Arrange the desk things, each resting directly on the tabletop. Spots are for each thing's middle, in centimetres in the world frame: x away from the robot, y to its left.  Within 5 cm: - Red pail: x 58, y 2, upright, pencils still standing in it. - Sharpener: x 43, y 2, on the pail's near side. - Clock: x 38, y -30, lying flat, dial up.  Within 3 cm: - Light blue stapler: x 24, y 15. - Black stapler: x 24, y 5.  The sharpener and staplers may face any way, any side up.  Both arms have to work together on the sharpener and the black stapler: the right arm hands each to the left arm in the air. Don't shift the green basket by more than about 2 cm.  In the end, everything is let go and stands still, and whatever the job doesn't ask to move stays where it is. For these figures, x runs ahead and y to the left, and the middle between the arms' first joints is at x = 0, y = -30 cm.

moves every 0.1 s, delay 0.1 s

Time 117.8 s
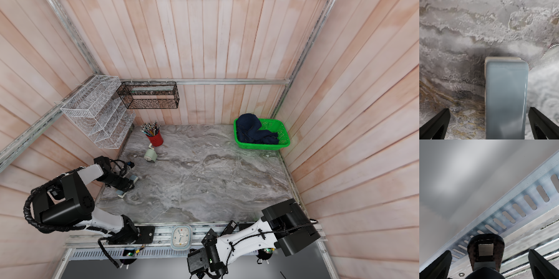C552 R508698248506599509426499568085 L377697320506599513591500459088

R513500505503499494500 L502499496
R513500505502500494500 L501499498
R513500505502500494500 L501498498
R513500505502499494500 L501498499
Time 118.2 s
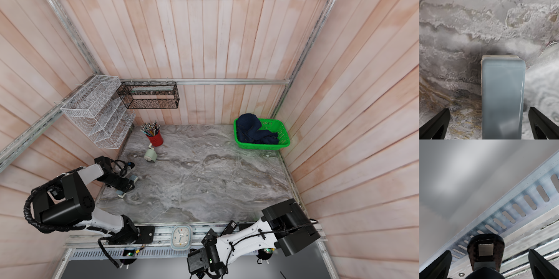C552 R508698248506599509426499568085 L377698320506599512591500459088

R513500505502499494500
R513500505502499494500
R513500505503500494500
R513500505503500494500
R513500505503500494500
R513500505502500494500
R513500505502500494500
R512501504502500494500
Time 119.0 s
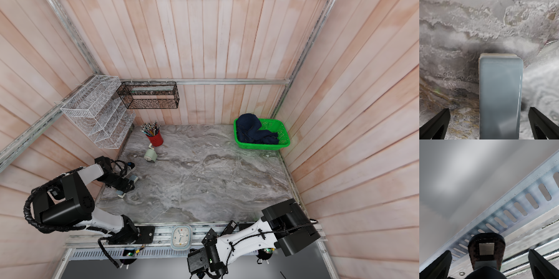C552 R508697249507599509426499568085 L378697319506599511591499459088

R511501504502500495500
R510501504502500495500
R510501504502500496500
R510501503502500496500
R509501503502500496500
R509500503501500496500
R509500504501500496500
R509500503501500496500
R509500503502500496500
R509500503502500496500
R509501503502499496460 L502500499500501500460
